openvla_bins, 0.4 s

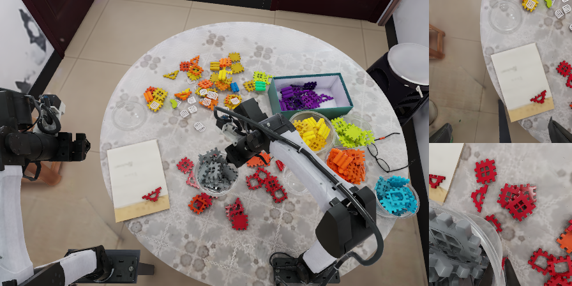R 48 48 825, -42 35 84, 71 -46 54, 8. L -368 7 672, 0 -1 100, 100 2 0, 92. Camera 927, 2 -44 -90

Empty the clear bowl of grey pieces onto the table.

92 121 136 129 116 103 0 128 128 128 128 128 128 255
